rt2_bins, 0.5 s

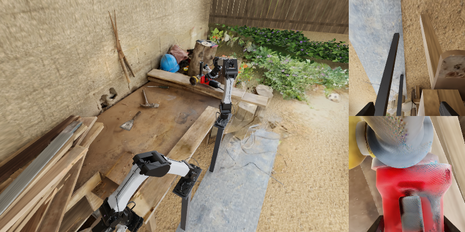R 278 -611 156, 47 -9 -88, -31 -95 -7, 62. L 129 624 0, -4 -32 -95, 100 -3 -3, 74. Camera -208 813 929, 40 -66 -63, -86 -51 0

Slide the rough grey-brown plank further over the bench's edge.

0 132 125 144 120 118 129 196 120 97 129 127 129 129 56
